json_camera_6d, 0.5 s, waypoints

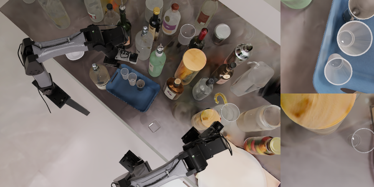R 238 182 947, 28 -10 95, 71 69 -14, 70. L -87 -146 1084, 35 31 88, -29 93 -21, 54. Camera 1218, 1 -22 -98
{"right": {"position": [0.238, 0.182, 0.947], "rotation": [0.644, -0.718, -0.264, 0.711, 0.689, -0.139], "gripper": 0.070}, "left": {"position": [-0.087, -0.146, 1.084], "rotation": [0.890, 0.181, -0.418, -0.288, 0.934, -0.210], "gripper": 0.054}}

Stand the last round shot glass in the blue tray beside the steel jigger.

{"right": {"position": [0.271, 0.219, 0.987], "rotation": [0.624, -0.709, -0.328, 0.709, 0.690, -0.143], "gripper": 0.069}, "left": {"position": [-0.145, -0.206, 1.056], "rotation": [0.905, 0.114, -0.410, -0.217, 0.952, -0.215], "gripper": 0.054}}
